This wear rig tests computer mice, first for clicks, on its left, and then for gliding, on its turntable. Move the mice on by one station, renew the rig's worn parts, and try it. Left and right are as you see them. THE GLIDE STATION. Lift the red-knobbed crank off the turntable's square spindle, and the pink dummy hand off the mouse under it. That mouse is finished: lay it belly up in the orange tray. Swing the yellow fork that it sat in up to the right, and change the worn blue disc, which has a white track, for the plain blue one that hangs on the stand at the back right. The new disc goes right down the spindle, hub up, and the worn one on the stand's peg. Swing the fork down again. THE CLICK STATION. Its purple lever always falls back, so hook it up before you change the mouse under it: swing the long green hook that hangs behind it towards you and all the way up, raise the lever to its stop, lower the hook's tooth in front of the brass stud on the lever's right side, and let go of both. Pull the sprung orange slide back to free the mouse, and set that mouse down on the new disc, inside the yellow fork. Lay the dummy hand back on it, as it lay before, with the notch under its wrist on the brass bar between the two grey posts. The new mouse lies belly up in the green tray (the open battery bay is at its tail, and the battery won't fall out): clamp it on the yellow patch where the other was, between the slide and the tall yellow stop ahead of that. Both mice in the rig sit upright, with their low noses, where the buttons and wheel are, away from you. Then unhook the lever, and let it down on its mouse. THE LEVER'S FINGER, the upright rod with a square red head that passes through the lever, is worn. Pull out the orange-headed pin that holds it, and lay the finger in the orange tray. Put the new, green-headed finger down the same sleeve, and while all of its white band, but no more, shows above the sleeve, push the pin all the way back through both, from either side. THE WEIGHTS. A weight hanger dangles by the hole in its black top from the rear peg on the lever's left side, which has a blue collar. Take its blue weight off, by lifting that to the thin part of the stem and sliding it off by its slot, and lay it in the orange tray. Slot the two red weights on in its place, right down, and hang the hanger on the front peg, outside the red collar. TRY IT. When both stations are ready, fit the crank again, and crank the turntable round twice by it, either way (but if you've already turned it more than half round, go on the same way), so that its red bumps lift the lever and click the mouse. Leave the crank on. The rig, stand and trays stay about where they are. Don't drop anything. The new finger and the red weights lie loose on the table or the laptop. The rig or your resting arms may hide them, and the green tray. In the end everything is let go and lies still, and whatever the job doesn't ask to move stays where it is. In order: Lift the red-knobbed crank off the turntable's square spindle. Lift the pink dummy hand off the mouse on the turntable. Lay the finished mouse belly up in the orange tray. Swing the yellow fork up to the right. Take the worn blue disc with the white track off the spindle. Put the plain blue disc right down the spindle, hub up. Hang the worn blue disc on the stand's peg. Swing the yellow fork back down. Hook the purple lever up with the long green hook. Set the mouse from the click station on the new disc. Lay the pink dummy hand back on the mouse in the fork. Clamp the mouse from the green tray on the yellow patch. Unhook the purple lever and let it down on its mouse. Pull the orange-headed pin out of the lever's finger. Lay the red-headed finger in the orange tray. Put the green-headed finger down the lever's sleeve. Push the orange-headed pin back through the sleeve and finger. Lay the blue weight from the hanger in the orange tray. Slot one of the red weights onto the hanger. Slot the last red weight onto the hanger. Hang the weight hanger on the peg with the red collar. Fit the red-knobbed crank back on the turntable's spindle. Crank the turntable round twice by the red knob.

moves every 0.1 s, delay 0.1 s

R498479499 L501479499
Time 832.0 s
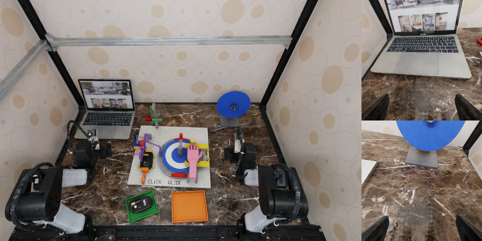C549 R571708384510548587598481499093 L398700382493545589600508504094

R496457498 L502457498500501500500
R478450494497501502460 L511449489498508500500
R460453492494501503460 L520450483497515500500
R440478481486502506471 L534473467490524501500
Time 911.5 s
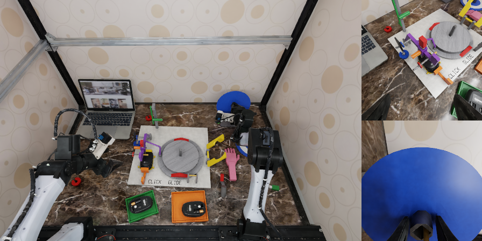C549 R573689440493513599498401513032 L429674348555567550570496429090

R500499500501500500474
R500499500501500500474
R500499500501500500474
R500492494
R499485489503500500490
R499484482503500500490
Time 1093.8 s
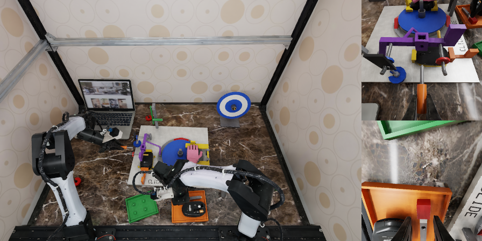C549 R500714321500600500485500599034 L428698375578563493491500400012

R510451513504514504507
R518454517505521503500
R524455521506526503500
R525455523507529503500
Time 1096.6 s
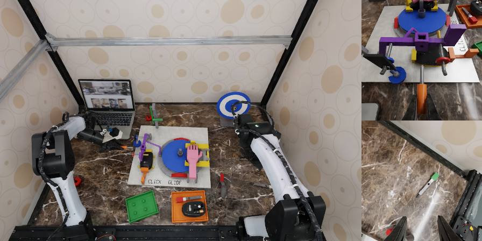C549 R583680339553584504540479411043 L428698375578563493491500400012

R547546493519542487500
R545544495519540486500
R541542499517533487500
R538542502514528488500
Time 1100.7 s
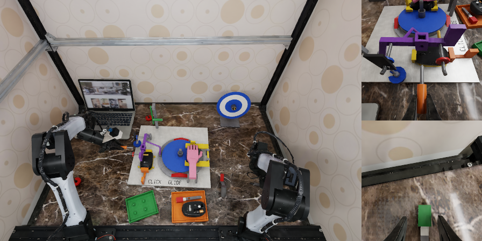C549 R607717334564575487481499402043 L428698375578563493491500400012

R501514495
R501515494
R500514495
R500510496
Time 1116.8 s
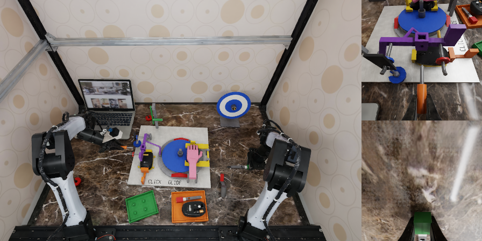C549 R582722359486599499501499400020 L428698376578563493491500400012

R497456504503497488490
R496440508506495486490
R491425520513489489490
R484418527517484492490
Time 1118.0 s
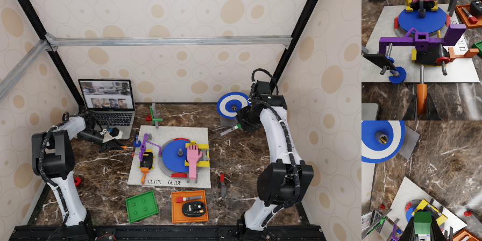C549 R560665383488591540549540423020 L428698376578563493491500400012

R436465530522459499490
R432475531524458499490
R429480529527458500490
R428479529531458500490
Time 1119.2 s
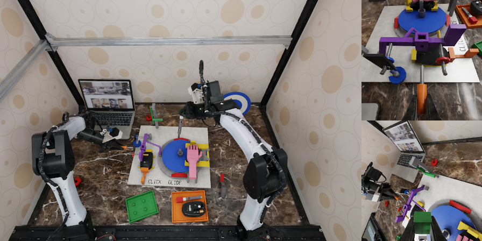C549 R496660393431558543572554543020 L428698376578563493491500400012

R434468483548466511490
R436467478549466512490
R439470472549467514490
R440473468549467514490
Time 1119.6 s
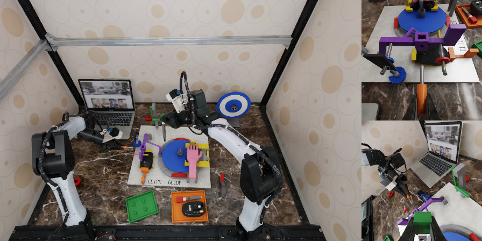C549 R475660386414540533548538579020 L428698376578563493491500400012

R445477468546470514490
R449478468544472514490
R463482475537478513490
R474487482531483512490
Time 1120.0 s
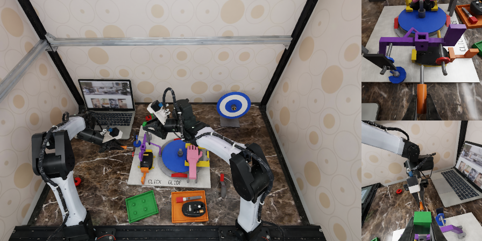C549 R457661376404524515518512598020 L428698376578563493491500400012

R486495491523489510490
R493501497517493508490
R497506500513496507490
R498508501511497506490
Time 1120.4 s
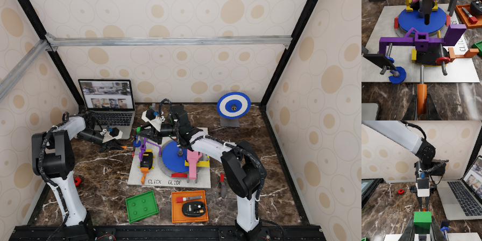C549 R452665373402517508508498600020 L428698376578563493491500400012

R499501501510498506490
R499492501510498505490
R499490501508499504490
R499490501507499504490
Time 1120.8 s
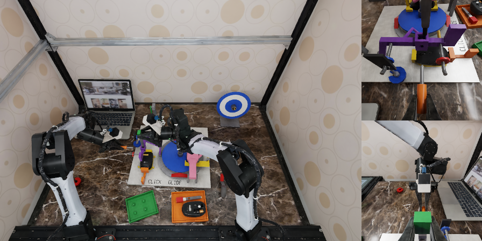C549 R452668373401515507507495600020 L428698376578563493491500400012

R500490501506499504490
R500490501506499504490
R500490501506499503490
R500490501506499503490
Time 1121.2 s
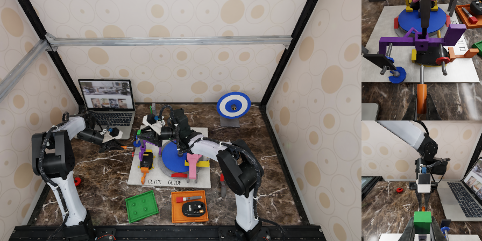C549 R452668373401515507507494600020 L428698376578563493491500400012

R499490501506499503490
R500490501506499503490
R500490501506499503490
R499490501506499503490
R500490501506499503490
R500490501506499503490
R500490501506499503490
R500490501506499503490
R500490501505499503490
R499490501505499503490
R500491501504499503490
R500492501504500503490
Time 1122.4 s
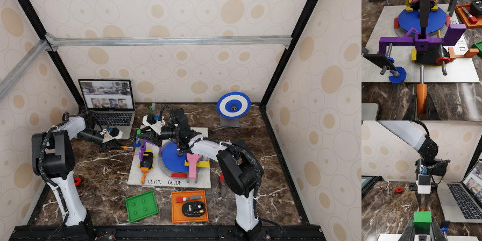C549 R452668373401514507506492600020 L428698376578563493491500400012

R500493501503500502490
R500494501503500502490
R500495501
R500495501
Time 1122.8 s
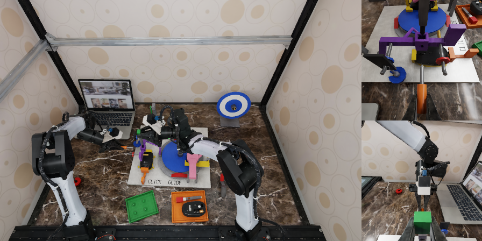C549 R451667373401513507506491599020 L428698376578563493491500400012

R500495501
R500495501
R500496501
R500497501
R500498501
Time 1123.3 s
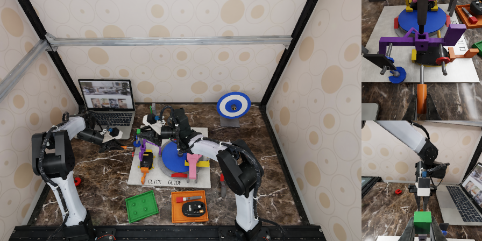C549 R451666373401512507506490599020 L428698376578563493491500400012

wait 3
R500501501499500500490
R500504501
R499506502498499499490
R499507502497499499490
R499508502497499499490
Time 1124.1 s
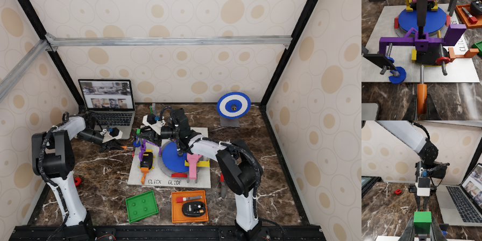C549 R451667373401512507506490599020 L428698376578563493491500400012

R498506502497500499490
R498505502497500499490
R498506503496500499490
R498511504496500498490
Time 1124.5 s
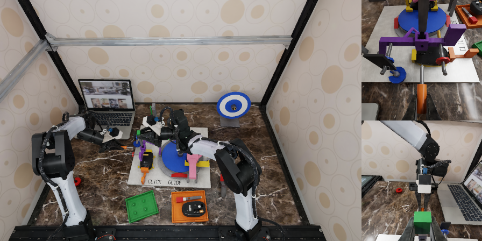C549 R451669373401512506505491599020 L428698376578563493491500400012

R498515505496500498490
R498524505496501498490
R498533506496502498490
R497540506496502497490
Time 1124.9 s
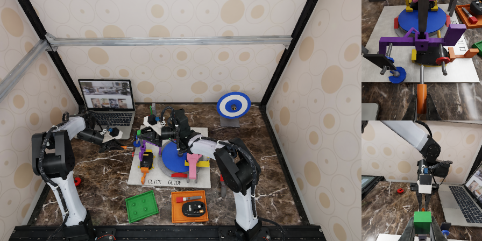C549 R451669373401511503502491600020 L428698376578563493491500400012

R497546506495503496490
R499542504495503496490
R500520502498503498490
R500510501
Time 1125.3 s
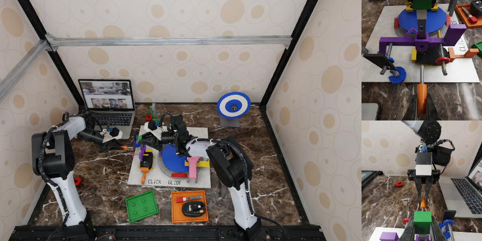C549 R450681374401513504503494600020 L428698376578563493491500400012

R500510501
R500513502
R500515502
R500515502
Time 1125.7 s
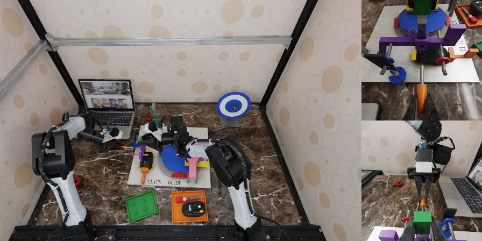C549 R450683374401513504503494600020 L428698376578563493491500400012

R500514502
R500511502
R500508501
R500505501
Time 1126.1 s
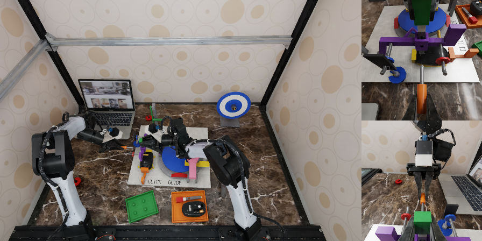C549 R450686375401514504503494600020 L428698376578563493491500400012

R501504501
R500504501
R500504501
R500504501
R500504501
R500504501
R500504501
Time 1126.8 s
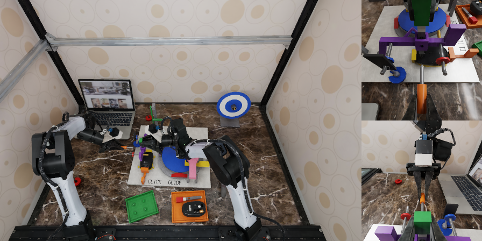C549 R450686375401514504504494600020 L428698376578563493491500400012

R500503501
R500502500
R500502500
R500502500
R500502500
R500502500
hold
R500501500499500500521
R500501500499500500521
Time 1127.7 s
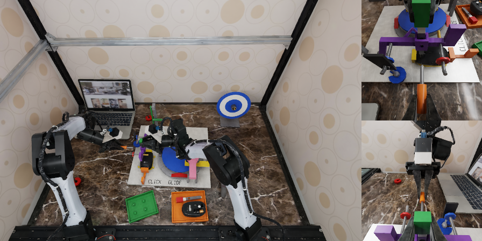C549 R450687375401514505504494600021 L428698376578563493491500400012

R500501500500500500518
hold
hold
hold
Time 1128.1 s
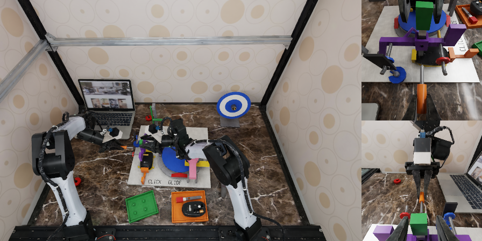C549 R451686375401514506505494600039 L428698376578563493491500400012

R512500499
R523498499
R532497495
R537487492502499501500
R531482480506498501500
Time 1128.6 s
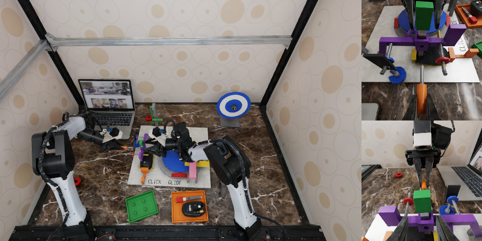C549 R457693373402518506507500600039 L428698376578563493491500400012

R523483468508498501500
R516487466508497500500
R502492471507497500500
R491493479507498501500
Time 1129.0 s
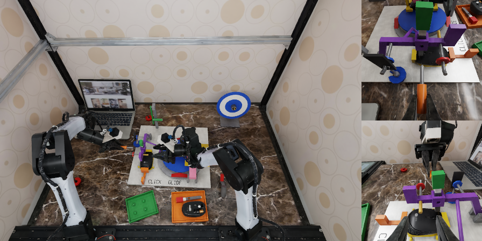C549 R465694365402521507507500600039 L428698376578563493491500400012

R480493489507500502500
R476492496507500502500
R480492503506501502500
R481494507504501502500
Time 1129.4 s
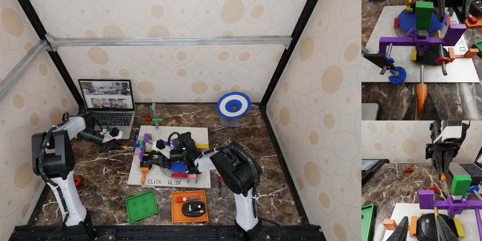C549 R460695359402521505504496600039 L428698376578563493491500400012

R483493508503502502500
R483492507503501502500
R486491506502501502500
R488491506502501502500
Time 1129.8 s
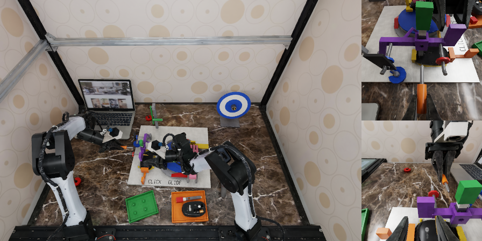C549 R455696360402521506505495600039 L428698376578563493491500400012

R489492506
R488492506
R487493505
R488492505
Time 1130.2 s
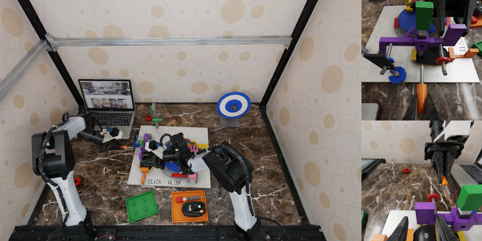C549 R453696361402521507506494600039 L428698376578563493491500400012

R491492504
R494492504
R495492504
R496493504
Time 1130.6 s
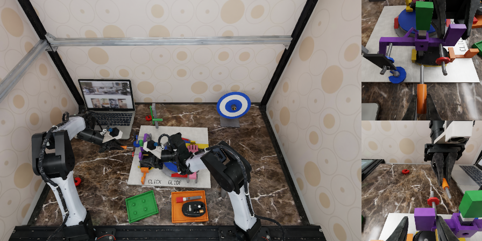C549 R451696361402520507506494600039 L428698376578563493491500400012

R496493504
R496493504
R496492504
R496493504
R497493503
R497495502
R497495502
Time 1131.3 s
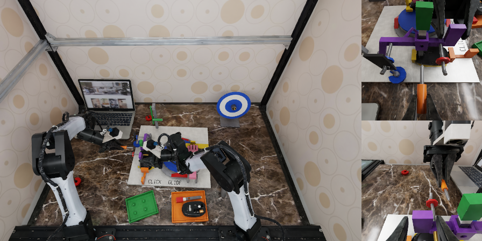C549 R451696362402520507506493600039 L428698376578563493491500400012

R498495502
R498495501
R498495501
R498495501
R498495502
R498495502
R498495501
R498495501
R498496501
R498496501
R498496501
R498496501
R498496501
R498496501
R499497501
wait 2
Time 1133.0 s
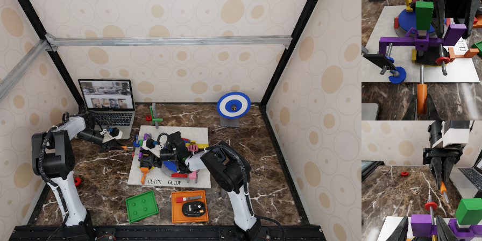C549 R450694362402519507506493600039 L428698376578563493491500400012

hold
R500500500500500500495 L500500499500500500506
R500500500500500500495
R500500500500500500492
R500500500500500500492
R500500500500500500492
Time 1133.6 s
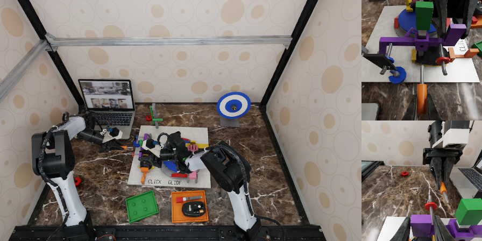C549 R450694362402519507506493600031 L428698376578563493491500400013

R500500500500500500492
R501500501500500500492
R501500501500500500492
R501500501500500500495
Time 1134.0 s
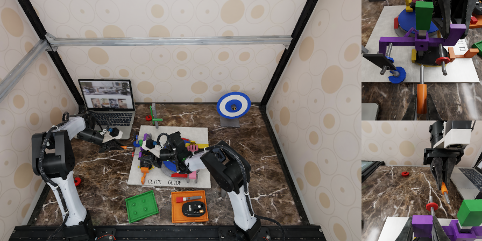C549 R450694361402519507506493600025 L428698375578563493491500400013

R501500501500500500495
R501497503498500500506 L505498501499499500500
R501495504496500500500 L511497501497499500500
R501493505494500500500 L515496502497498500500
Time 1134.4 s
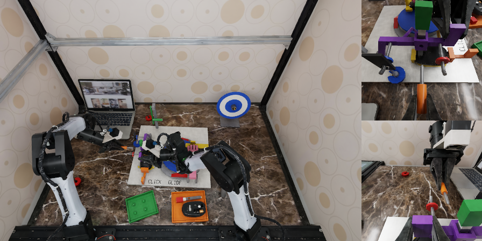C549 R450694362402519507505493600025 L428698375578562493491500400013

R500492504493500500500 L516494502496498500500
R501492504493501500500 L515494502497498500500
R501494503494501499500 L510493502
R501494504494501499500 L509492503499498500500
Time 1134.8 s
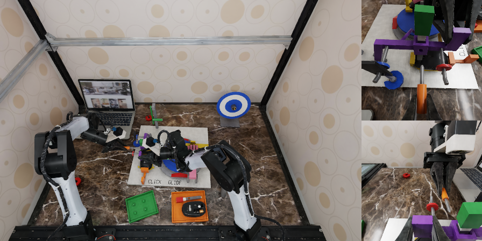C549 R450693362402518505504497600025 L432699375578562491492495400013

R501493504494501499500 L510491503500498499500
R502493505494501499500 L512490502500498499500
R502493504494502499500 L512490502500498499500
R502495504495502499500 L510489502
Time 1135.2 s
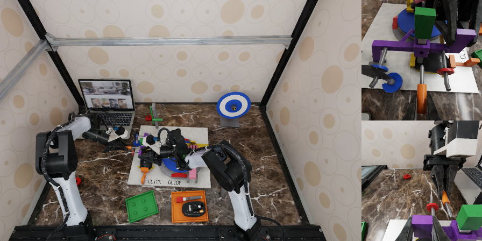C549 R450692363402518504504500600025 L434699375577562490494492400013

R502496503496502499500 L507490503
R502496503496502499500 L505491503
R502496503496502499500 L504491502
R502497503496502499500 L504491502
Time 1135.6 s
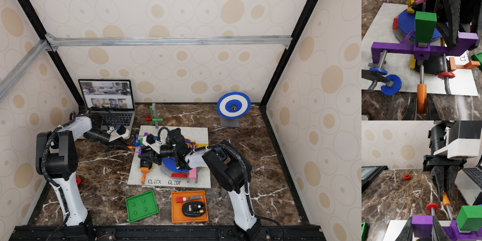C549 R450692363402518504504501600025 L435698375577563490495491401013

R502497503496502499500 L504491502
R501497502496502499500 L504491502
R501497502496502499500 L505491502
R502497503496502499500 L504492502
R502497503496502499500 L504494502
R502497503496502499500 L503496501
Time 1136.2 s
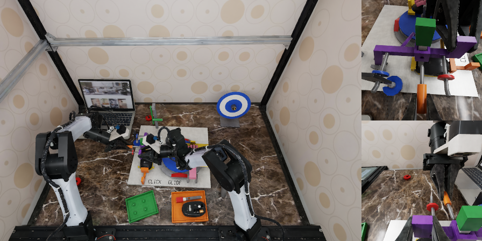C549 R450691363402518504504501600025 L435697376578563491495492400013

R502497502496502499500 L503496501
R502497502496502499500 L503496501
R502497502496502499500 L503497501
R502497502496502499500 L503497501
R502497503496502499500 L502496501
R502497503496502499500 L502496501
R502497502496502499500 L502496501
R502497502497502499500 L502496501
R502497502497502499500 L502496501
R502497502497502499500 L502497501
R502497502496502499500 L502497501
R502497502496502499500 L502497501
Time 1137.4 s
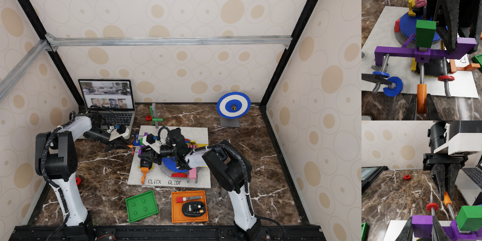C549 R450691363402518504504501600025 L435697376578562492495492400013

R502497502497502499500 L501498501
R502498502497502499500 L501498501
R502498502497502499500 L500498501
R502498502497502499500
R502498502497502499500 L500497501
R502498502497502499500 L500496501500501500500
R501498502497502499500 L500497500
R501498502497501499500 L500497501
R501499501 L500498501
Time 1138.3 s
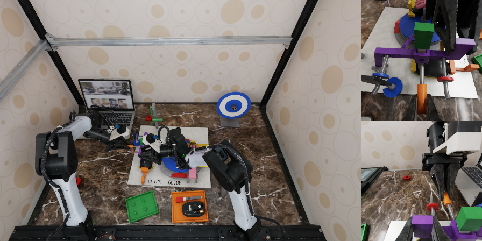C549 R450691363402518504505503600025 L436696376578562491495492400013

L500498501
L500498501
L500498501
hold
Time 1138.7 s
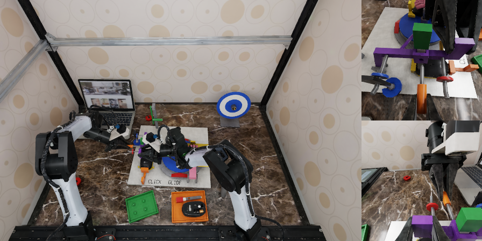C549 R450691363402519504505504600025 L436696376578562491495492400013

hold
hold
hold
hold
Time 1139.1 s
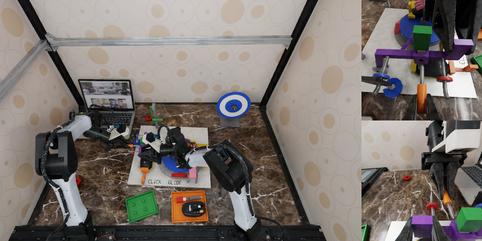C549 R450690363402519504505504600025 L436695376578562491495492400013

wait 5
R501502499
R501502499
hold
R501502499
hold
hold
R500501499
R500502499
hold
L502501500
L504501501500501500500
L505501501500502500500
L506501501
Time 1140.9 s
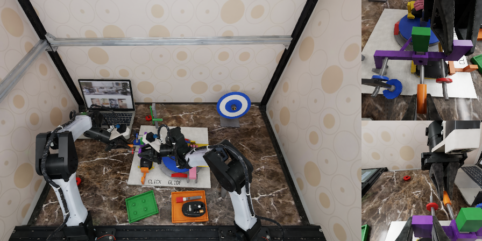C549 R450690363402519504505504600025 L436695376578562491493493400013

L506502501499502500500
L506502500
L506502500499502500500
L506502499
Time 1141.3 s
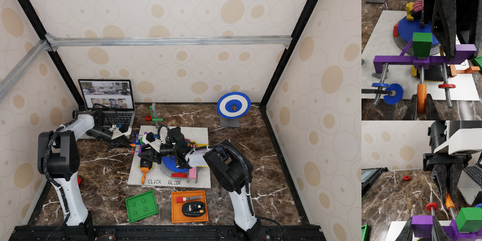C549 R450690363402519504505504600025 L438695377578562489491494401013

L504502499
L503502498
L502502498
L502502498
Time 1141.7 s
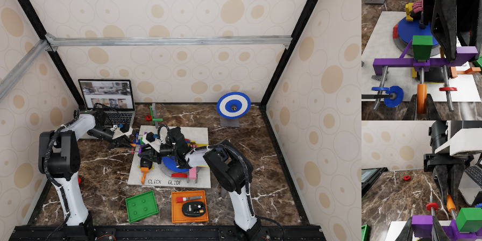C549 R450690363402519504505504600025 L439695377578562489490494401013

L501502498
L501502498
L501502498
L501502498
L501502498
L501502498
L501502498
L501502498
L501502498
L501501498
L501501499
L501501499
L501502499
L501501499
L501501499
L501501499
L501501499
L501501499
L501501499
hold
L504501498
L508500498499501499500
L511500497
L514499497500502498500
L517498497500502498500
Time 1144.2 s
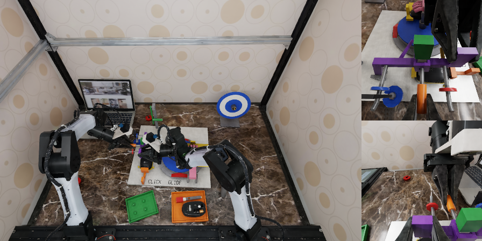C549 R450690363402519504505504600025 L439695377578562488491492401013

L520498496501503497500
L523497496501503496500
L519497496501502496500
L510496495499500496500
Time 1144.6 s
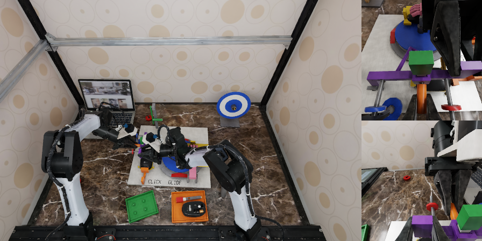C549 R450691363402519504505504600025 L445695377578561487488494401013

L511495495499500496500
L513494495500501496500
L516493494501502495500
L516493494501502495500
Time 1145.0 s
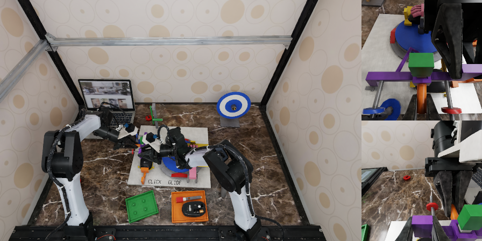C549 R450691363402519504505504600025 L445696376578561487490491401013

L515493494502503495500
L515492494502503495500
L515492494502503495500
L512494495502503496500
L509496496503502497500
L507497497503502498500
L505498497503501499500
L503500498503501501500
L500501499503501502500
L500501499503501502500
